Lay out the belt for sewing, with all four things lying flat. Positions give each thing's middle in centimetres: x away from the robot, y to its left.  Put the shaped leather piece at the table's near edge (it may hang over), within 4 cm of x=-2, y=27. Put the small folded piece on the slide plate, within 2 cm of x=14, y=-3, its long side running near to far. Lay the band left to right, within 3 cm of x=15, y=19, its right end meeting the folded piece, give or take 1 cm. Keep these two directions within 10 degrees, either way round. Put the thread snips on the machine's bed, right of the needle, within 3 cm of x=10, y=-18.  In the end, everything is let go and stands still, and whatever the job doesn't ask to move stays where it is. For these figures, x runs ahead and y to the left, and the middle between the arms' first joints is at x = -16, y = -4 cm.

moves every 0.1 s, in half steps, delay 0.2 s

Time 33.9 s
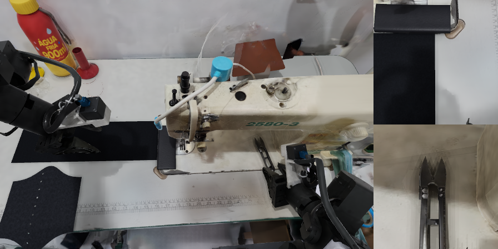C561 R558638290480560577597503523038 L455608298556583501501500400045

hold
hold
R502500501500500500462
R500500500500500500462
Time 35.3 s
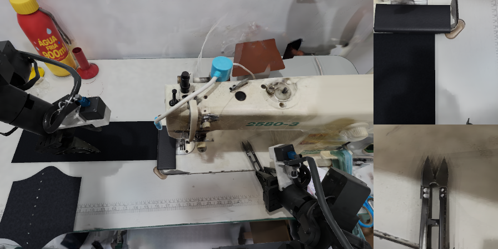C561 R549638288468564570593506537020 L455608298556583501501500400045

R464484516502490497490
R483484517
R490486517504502498490
R490490517
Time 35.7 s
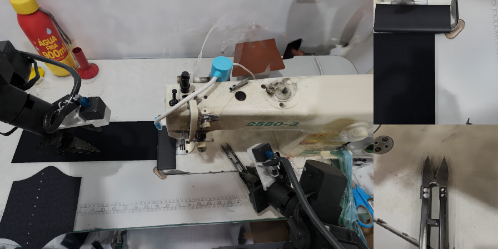C561 R539638287458564564586505551020 L455608298556583501501500400045

R488492516504502501490
R489498512
R489502505
R488504504500502500490
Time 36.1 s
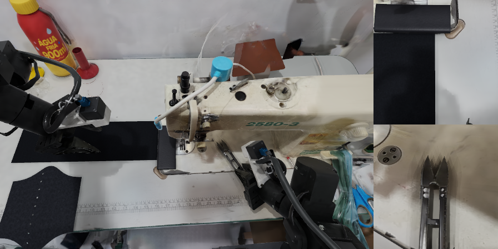C561 R537637289458563565585503552020 L455608298556583501501500400045

R489504505
R495502507
R502502504
R504500505
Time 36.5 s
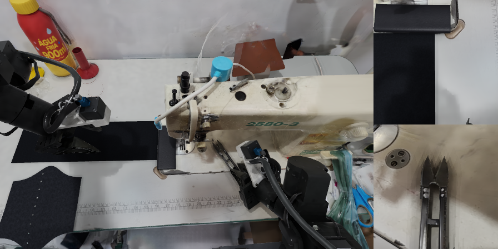C561 R534638289457564564585503553020 L455608298556583501501500400045

R504498505
R504498505
R502498504
R502498504
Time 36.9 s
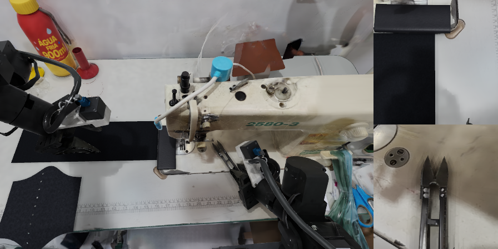C561 R534638289458564564585504552020 L455608298556583501501500400045

hold
hold
hold
hold
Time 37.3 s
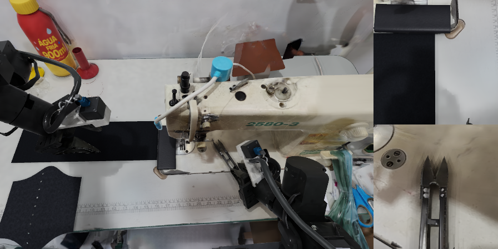C561 R534638289458564565586503551020 L455608298556583501501500400045

R499498502500498500529
R499498502500498500529
R505488489495498497521
R512478479490498493500
R511458471490498490500
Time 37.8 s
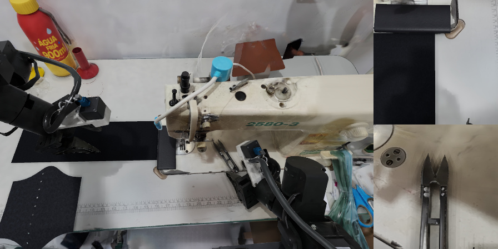C561 R534638289458565564586504551047 L455608298556583501501500400045

R508434479495498489500
R503410485495500487500
R498398486493500483500
R500422497498500486500
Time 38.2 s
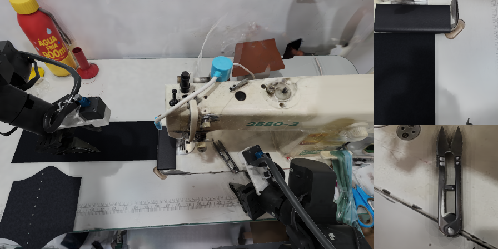C561 R535635280460574554585508551047 L455608298556583501501500400045

R507452510506506492500
R511480508503506495500
R507486505
R502484504
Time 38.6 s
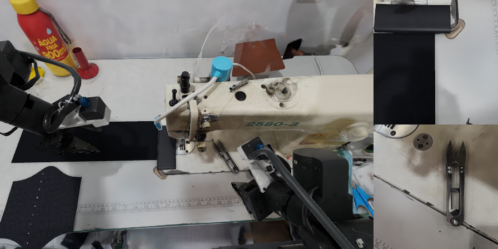C561 R535625279464578551585505553047 L455608298556583501501500400045

R502484504
R502486504
R500490503
R500494500
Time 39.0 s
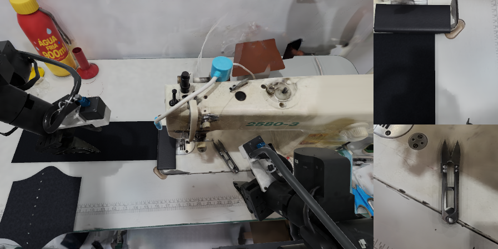C561 R535624279465578552586504552047 L455608298556583501501500400045

hold
hold
hold
hold
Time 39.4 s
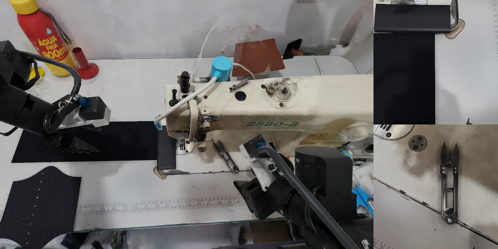C561 R535624279465578552586503552047 L455608298556583501501500400045

hold
hold
hold
hold
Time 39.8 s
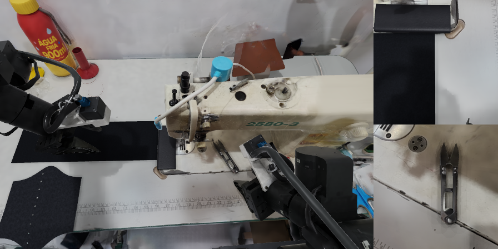C561 R535623279466578552586503551047 L455608298556583501501500400045

hold
hold
hold
hold
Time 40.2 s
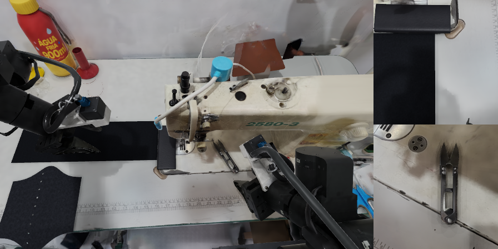C561 R535623279466578552586503551047 L455608298556583501501500400045

hold
hold
hold
hold
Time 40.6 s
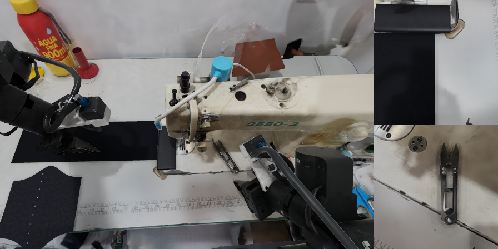C561 R535623279466578552586503551047 L455608298556583501501500400045

done
